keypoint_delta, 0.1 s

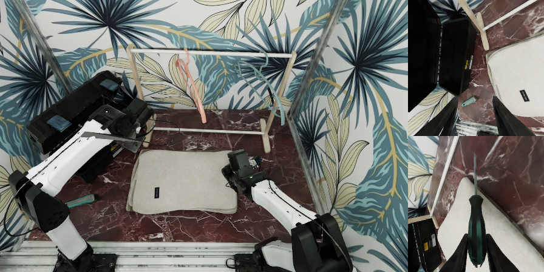R 114 784 451, -15 78 61, 55 58 -60, 27. L -266 634 495, -29 83 48, 85 45 -27, 58. Camera 884, 1 77 63, 100 -1 0

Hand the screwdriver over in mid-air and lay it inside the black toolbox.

R469496490479482500446457538 L508500492522507470522532471
